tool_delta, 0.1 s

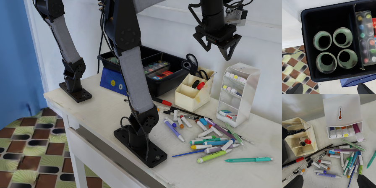R 238 253 707, 32 91 25, 51 6 -86, 80. L -114 249 1129, 32 92 24, 58 1 -81, 79. Camera 530, 0 50 87, 100 0 0

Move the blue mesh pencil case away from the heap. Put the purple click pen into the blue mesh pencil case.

R461537522499504553477 L463543513498501530476
